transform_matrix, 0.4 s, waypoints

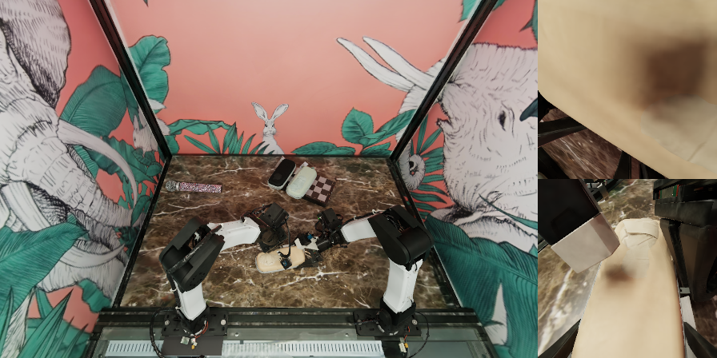R 213 -27 16, -27 86 -44, 95 30 -1, 79. L 262 33 21, 18 -36 -91, -41 82 -40, 7. Camera -129 87 894, 63 -2 -78, 0 -100 2
right matrix: -0.121 0.955 -0.272 0.213 0.424 0.297 0.856 -0.027 0.898 -0.012 -0.441 0.016; gripper: 0.079
left matrix: -0.893 -0.412 0.180 0.262 -0.450 0.817 -0.361 0.033 0.002 -0.404 -0.915 0.021; gripper: 0.007

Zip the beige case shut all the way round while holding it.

right matrix: -0.117 0.958 -0.262 0.214 0.447 0.287 0.848 -0.030 0.887 -0.018 -0.461 0.014; gripper: 0.039
left matrix: -0.875 -0.457 0.162 0.259 -0.483 0.795 -0.367 0.051 0.039 -0.399 -0.916 0.024; gripper: 0.000
